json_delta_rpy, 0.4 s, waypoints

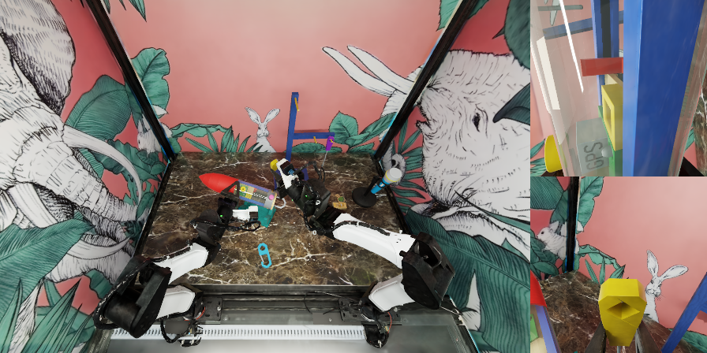R 375 17 321, 82 57 3, 56 -80 21, 23. L 356 163 227, 94 -33 6, 11 15 -98, 70. Camera -106 52 886, 62 0 -78, 0 -100 0

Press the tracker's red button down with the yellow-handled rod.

{"right": {"position": {"x": 95.5, "y": -122.6, "z": -67.7}, "rotation": {"roll": 0.6, "pitch": 14.9, "yaw": -22.8}, "grip": 0.00}, "left": {"position": {"x": -0.1, "y": -0.1, "z": 0.9}, "rotation": {"roll": -0.1, "pitch": -0.1, "yaw": 0.0}, "grip": 0.32}}
